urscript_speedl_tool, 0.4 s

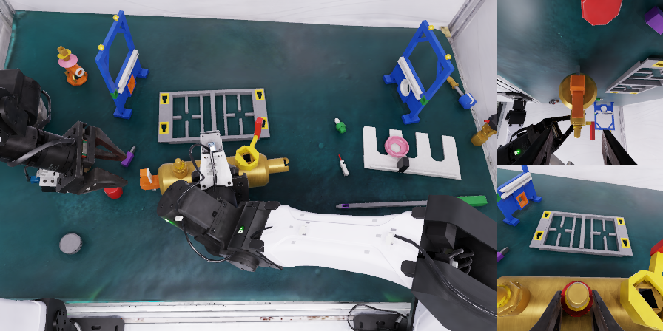R -34 610 297, -13 49 86, 99 0 15, 29. L -200 592 281, 69 71 10, -15 1 99, 45. Camera 724, 4 90 44, 100 -5 0

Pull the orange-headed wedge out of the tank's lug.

speedl(in_tool([0.001, 0.000, 0.002, 0.00, 0.00, 0.00]), a=5) # right
rq_move(255) # right
speedl(in_tool([0.016, 0.001, 0.051, 0.04, 0.01, -0.01]), a=5) # left
rq_move(129) # left
